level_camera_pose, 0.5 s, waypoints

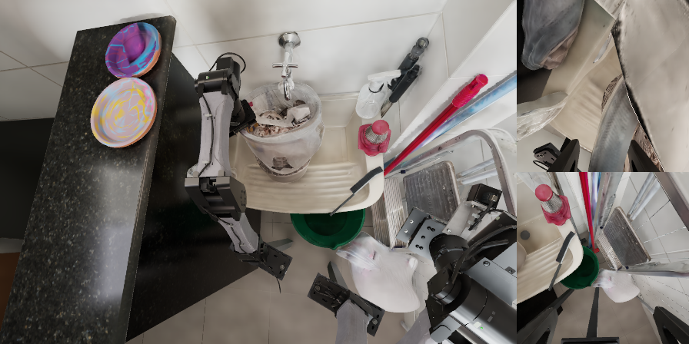R 225 568 9, 23 88 41, 89 -2 -46, 92. L -221 706 313, -10 99 -2, 86 10 50, 45. Camera 1080, -22 95 23, 97 23 0
R556642252523588541589498454092 L445677328490599498586510550045

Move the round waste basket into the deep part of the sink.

L445677328490600497586510549000
